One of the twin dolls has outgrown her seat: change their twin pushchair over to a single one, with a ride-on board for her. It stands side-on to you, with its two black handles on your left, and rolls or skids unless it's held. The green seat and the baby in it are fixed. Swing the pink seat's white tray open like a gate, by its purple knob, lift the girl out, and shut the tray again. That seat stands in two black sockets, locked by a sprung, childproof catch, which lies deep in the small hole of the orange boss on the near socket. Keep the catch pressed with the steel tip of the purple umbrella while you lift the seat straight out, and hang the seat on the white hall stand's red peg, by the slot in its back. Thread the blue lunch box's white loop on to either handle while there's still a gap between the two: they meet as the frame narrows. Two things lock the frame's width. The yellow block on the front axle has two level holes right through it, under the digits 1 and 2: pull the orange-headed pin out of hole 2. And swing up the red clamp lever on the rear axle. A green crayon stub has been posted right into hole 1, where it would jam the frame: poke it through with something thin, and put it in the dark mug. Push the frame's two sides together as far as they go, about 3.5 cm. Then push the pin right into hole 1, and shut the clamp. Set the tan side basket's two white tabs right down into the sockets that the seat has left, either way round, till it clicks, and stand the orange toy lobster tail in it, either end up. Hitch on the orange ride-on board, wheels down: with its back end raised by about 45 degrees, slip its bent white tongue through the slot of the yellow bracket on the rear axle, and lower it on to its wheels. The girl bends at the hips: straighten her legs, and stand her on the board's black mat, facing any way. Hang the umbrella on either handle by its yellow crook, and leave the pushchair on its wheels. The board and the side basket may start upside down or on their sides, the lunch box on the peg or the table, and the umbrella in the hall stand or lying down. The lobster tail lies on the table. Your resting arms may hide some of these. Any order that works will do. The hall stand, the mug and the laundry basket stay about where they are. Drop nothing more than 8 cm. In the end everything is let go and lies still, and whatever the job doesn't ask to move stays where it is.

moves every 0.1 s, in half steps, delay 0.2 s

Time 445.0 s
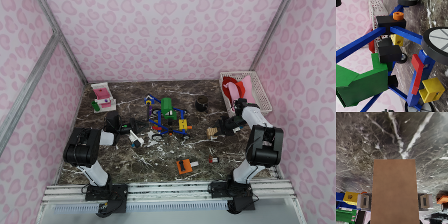C557 R556733366442581499512507401037 L471722372592520533481598495000

R468512482485508520490
R476516483487506513490
R479522481486504511490
R482522478486502508490
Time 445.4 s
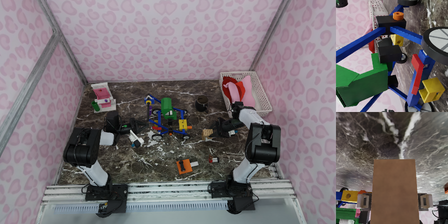C557 R553735366435576499507505400037 L471722372592520533481598495000

R482520478486502508490
R484520477488500507490
R484518474488500507490
R484516474488500507490
